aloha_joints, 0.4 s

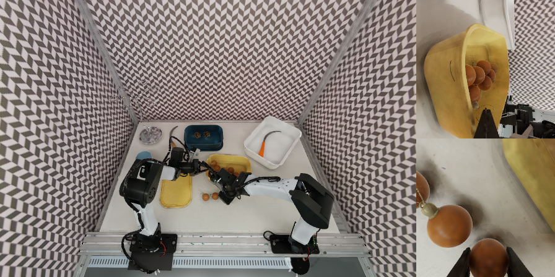R joints 56 101 60 -33 3 6, 208 -14 26, 17 20 -96, 76 -65 1, 36. L joints -13 107 43 24 60 -41, 336 74 76, 16 -94 -31, -17 -34 92, 0. Camera -111 64 882, 63 1 -78, 1 -100 0
[-0.234, 1.859, 0.755, 0.423, 1.055, -0.717, 0.00, 0.971, 1.758, 1.042, -0.580, 0.044, 0.097, 0.38]

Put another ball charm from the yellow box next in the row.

[-0.233, 1.865, 0.754, 0.377, 1.038, -0.701, 0.00, 0.974, 1.758, 1.042, -0.578, 0.042, 0.097, 0.61]
